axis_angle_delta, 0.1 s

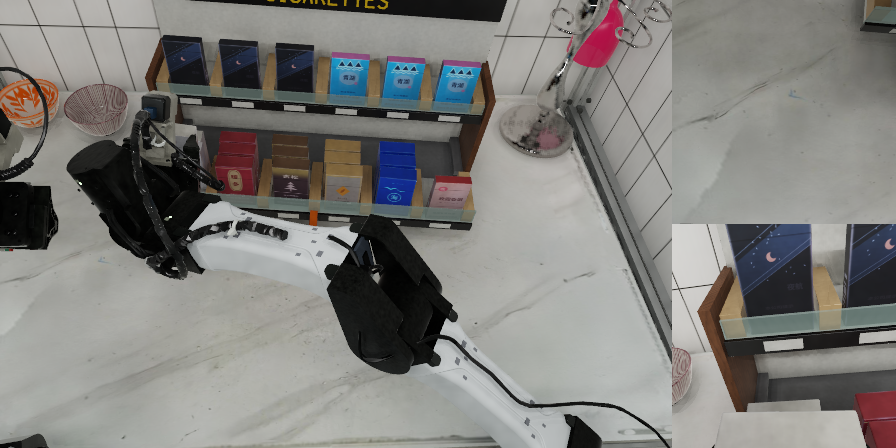R 437 177 190, 98 -8 -18, -9 -99 -9, 49. L 269 327 219, 49 0 -87, -1 -100 0, 71. Camera -120 3 742, 59 -7 -80, -5 -100 5

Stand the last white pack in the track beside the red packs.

right position: 0.1 0.2 -1.3; rotation: -0.78 0.63 0.00 1.6; gripper: 3.8
left rotation: -0.17 0.98 0.01 0.1; gripper: 7.2
